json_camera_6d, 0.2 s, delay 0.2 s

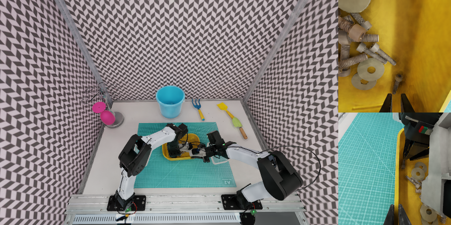R 141 269 834, -78 41 47, -15 -85 50, 7. L 30 270 865, 5 74 67, 16 66 -73, 12. Camera 882, -2 -63 -78
{"right": {"position": [0.141, 0.269, 0.834], "rotation": [-0.610, -0.318, -0.726, -0.150, -0.854, 0.499], "gripper": 0.007}, "left": {"position": [0.030, 0.270, 0.865], "rotation": [0.986, -0.141, 0.085, 0.158, 0.662, -0.733], "gripper": 0.012}}

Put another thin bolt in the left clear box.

{"right": {"position": [0.141, 0.269, 0.834], "rotation": [-0.609, -0.317, -0.727, -0.150, -0.854, 0.497], "gripper": 0.003}, "left": {"position": [0.026, 0.280, 0.875], "rotation": [0.992, -0.107, 0.073, 0.126, 0.661, -0.740], "gripper": 0.012}}
